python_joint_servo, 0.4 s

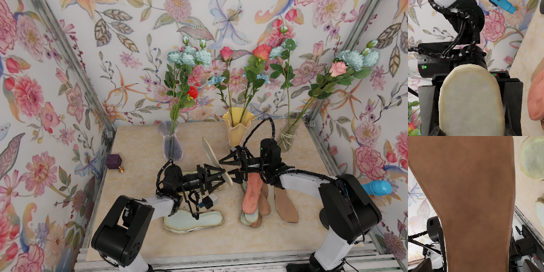R joints 21 102 55 32 -68 89, 331 -1 203, -1 99 -10, -23 -10 -97, 74. L joints -25 99 38 63 57 75, 297 6 209, 14 -99 3, -19 -5 -98, 49. Camera -80 79 883, 65 -2 -76, -5 -100 -2
right.servo_j([0.372, 1.784, 0.955, 0.557, -1.194, 1.553])
right.gripper.move(0.074)
left.servo_j([-0.445, 1.721, 0.672, 1.100, 0.993, 1.314])
left.gripper.move(0.049)

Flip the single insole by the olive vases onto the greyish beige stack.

right.servo_j([0.230, 1.561, 0.929, 0.082, -1.099, 1.278])
right.gripper.move(0.075)
left.servo_j([-0.428, 1.518, 0.665, 0.761, 0.962, 1.245])
left.gripper.move(0.034)
